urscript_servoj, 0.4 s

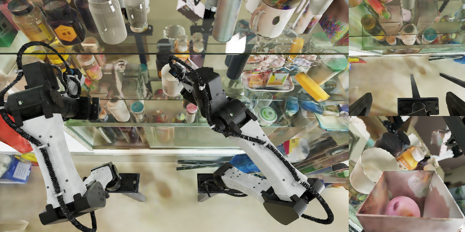R joints 39 59 71 -39 27 -34, 288 -94 446, 90 15 -41, 41 -62 67, 61. L joints 21 62 91 -92 9 20, 188 272 404, 47 0 -88, -2 -100 -1, 94. Camera -129 -29 951, 47 1 -88, 1 -100 0
servoj([0.6808, 1.0267, 1.2319, -0.6835, 0.4631, -0.6003]) # right
rq_move(90) # right
servoj([0.3625, 1.0857, 1.5887, -1.6098, 0.1648, 0.3519]) # left
rq_move(0) # left

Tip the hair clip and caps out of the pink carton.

servoj([0.6738, 1.0467, 1.2013, -0.6427, 0.5093, -0.6301]) # right
rq_move(94) # right
